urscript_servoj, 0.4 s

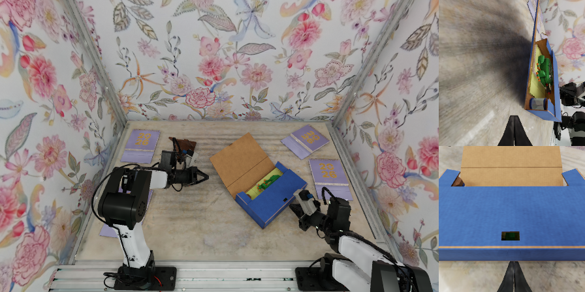R joints -8 58 5 13 -40 -29, 241 -228 50, 66 56 -50, 64 -77 0, 0. L joints -7 107 50 6 55 -21, 364 115 66, 25 -86 -45, -29 -51 81, 0. Camera -136 65 878, 64 -1 -77, 0 -100 1
servoj([-0.1359, 1.0106, 0.0803, 0.2204, -0.6938, -0.5055]) # right
rq_move(255) # right
servoj([-0.1284, 1.8668, 0.8648, 0.1108, 0.9600, -0.3584]) # left
rq_move(255) # left

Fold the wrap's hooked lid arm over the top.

servoj([-0.1334, 1.0106, 0.0799, 0.2218, -0.6935, -0.5053]) # right
servoj([-0.1400, 1.9363, 0.8562, 0.2459, 0.9722, -0.3944]) # left
